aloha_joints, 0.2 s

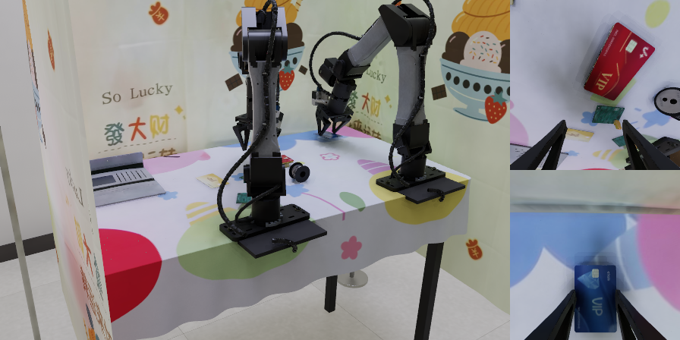R joints -3 97 56 -26 0 0, 367 -252 34, 38 -1 -93, -5 -100 -1, 52. L joints -30 104 75 -63 -1 37, 275 78 62, -3 4 -100, -92 -39 1, 75. Camera -823 785 523, 78 -50 -37, -54 -84 0
[-0.516, 1.809, 1.301, -1.105, -0.021, 0.651, 0.81, -0.058, 1.701, 0.972, -0.459, -0.007, -0.004, 0.56]

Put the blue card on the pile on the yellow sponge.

[-0.466, 1.743, 1.238, -1.091, -0.009, 0.556, 0.82, 0.002, 1.595, 0.942, -0.446, -0.046, -0.102, 0.50]
